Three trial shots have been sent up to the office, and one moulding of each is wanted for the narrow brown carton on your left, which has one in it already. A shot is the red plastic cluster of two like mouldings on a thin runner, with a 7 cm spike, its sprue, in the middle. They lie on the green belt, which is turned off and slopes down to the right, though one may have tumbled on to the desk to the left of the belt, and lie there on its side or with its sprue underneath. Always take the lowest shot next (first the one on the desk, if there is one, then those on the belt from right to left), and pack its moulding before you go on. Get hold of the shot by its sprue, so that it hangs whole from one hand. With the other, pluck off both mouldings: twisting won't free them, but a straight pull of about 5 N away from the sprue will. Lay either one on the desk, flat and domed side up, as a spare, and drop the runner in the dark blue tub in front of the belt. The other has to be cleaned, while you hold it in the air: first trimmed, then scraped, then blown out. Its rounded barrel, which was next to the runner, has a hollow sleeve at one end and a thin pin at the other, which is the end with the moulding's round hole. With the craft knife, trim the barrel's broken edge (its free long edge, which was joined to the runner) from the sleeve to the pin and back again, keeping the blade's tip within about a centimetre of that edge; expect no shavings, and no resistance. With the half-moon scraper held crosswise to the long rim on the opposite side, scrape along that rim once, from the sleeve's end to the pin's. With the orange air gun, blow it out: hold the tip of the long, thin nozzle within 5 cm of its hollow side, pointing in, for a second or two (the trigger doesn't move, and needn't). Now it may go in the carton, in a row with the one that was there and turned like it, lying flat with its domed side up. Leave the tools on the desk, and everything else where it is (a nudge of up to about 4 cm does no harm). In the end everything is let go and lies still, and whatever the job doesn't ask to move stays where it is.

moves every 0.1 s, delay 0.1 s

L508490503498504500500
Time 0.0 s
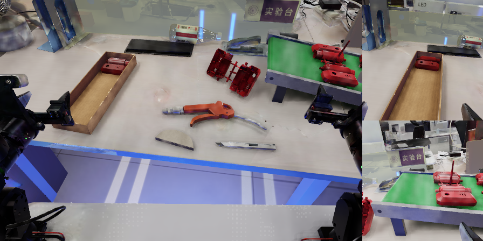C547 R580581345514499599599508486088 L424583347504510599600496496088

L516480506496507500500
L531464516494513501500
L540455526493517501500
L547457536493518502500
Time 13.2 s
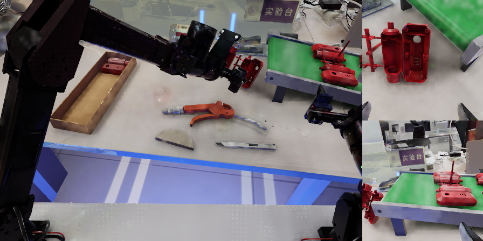C547 R580581345514499599599508486088 L534602389567556549563494422081

L500496500
L500496500
L500497500
hold
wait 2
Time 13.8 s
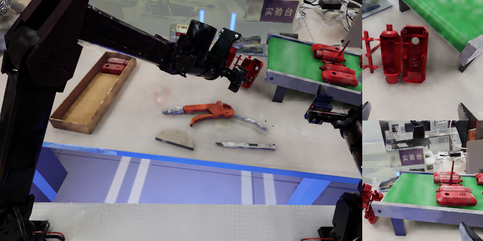C547 R580581345514499599599508486088 L534601389567555549562494422081

hold
L498501511501500498500
L496502522502500497500
L488506541504501495500
L483512552505501494500
L477514557507502493500
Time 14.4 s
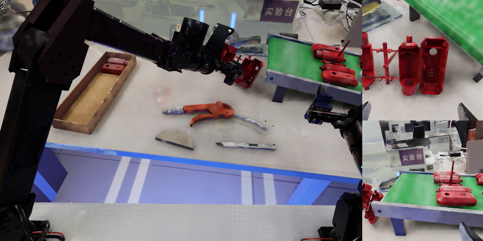C547 R580581345514499599599508486088 L531602400570550551561493421081

L475513554508502493500
L481509539507503494500
L485507527505502496500
L496503511503502498500
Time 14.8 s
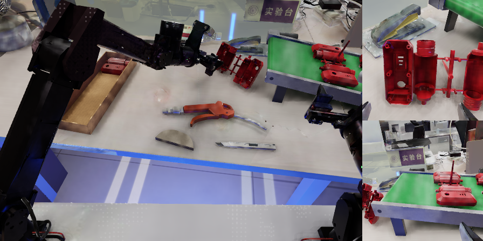C547 R580581345514499599599508486088 L522606418574540554561494421081

L501503503
L503503499
L502504499
L502504499
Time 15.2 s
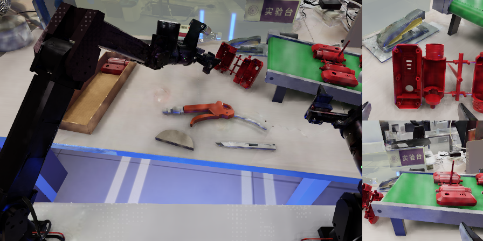C547 R580581345514499599599508486088 L521606421575537554560495420081

L502504499
L501504500
L500502500
hold
hold
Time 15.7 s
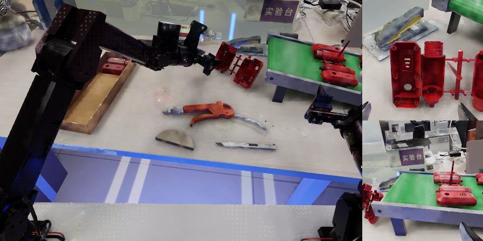C547 R580581345514499599599508486088 L521607421576538554559495420081

hold
L510505506499500499500
L520511512498501499500
L525516514497501500500
L524517513497500501500
L518512511
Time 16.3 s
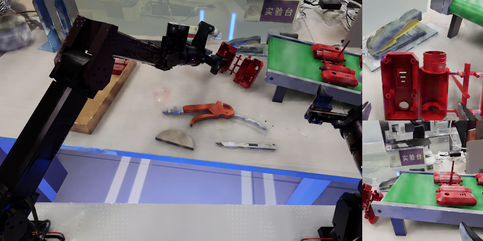C547 R580581345514499599599508486088 L527609425577536552558495419081

L513509510
L506505506
L501504502
L499502500
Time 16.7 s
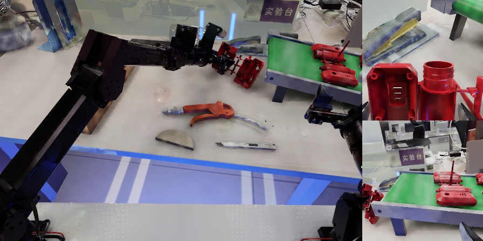C547 R580581345514499599599508486088 L533612428577537552558495419081

hold
L500502500499499500460
L499502500499499500460
L499501501499499500460
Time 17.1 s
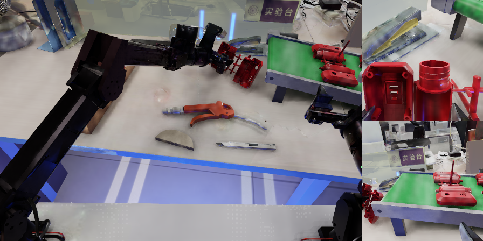C547 R580581345514499599599508486088 L533612428577537552558494419069

L500501500499500500460
L499502500499500500460
hold
hold
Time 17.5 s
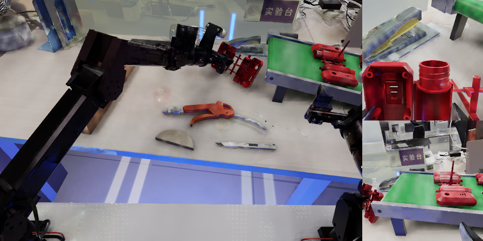C547 R580581345514499599599508486088 L533612428577538552558494419069

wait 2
R493498502498496506500
R486495504495492513500
R476490506492487522490 L496488496
R470488508489485528490 L491475492
R466489509486485532487 L486460482493497496490
